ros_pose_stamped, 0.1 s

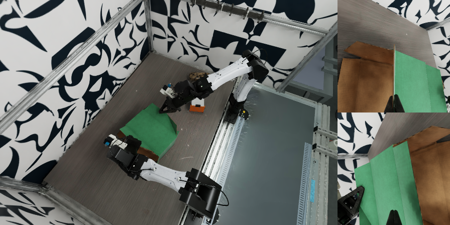R 357 2 185, 63 54 -55, -30 -49 -82, 0. L 425 192 175, 54 -67 -50, -18 -68 71, 3. Camera 127 384 944, 22 -45 -87, -90 -44 0
right_pose: {position: {x: 0.3573, y: 0.0018, z: 0.1853}, orientation: {x: -0.831, y: 0.295, z: -0.233, w: 0.411}}
right_gripper: {position: 0.0000}
left_pose: {position: {x: 0.4250, y: 0.1916, z: 0.1749}, orientation: {x: 0.867, y: 0.031, z: 0.298, w: 0.399}}
left_gripper: {position: 0.0026}

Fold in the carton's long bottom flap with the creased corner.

right_pose: {position: {x: 0.3611, y: -0.0098, z: 0.1618}, orientation: {x: -0.830, y: 0.294, z: -0.233, w: 0.412}}
left_pose: {position: {x: 0.4249, y: 0.1916, z: 0.1746}, orientation: {x: 0.867, y: 0.031, z: 0.297, w: 0.399}}
left_gripper: {position: 0.0000}
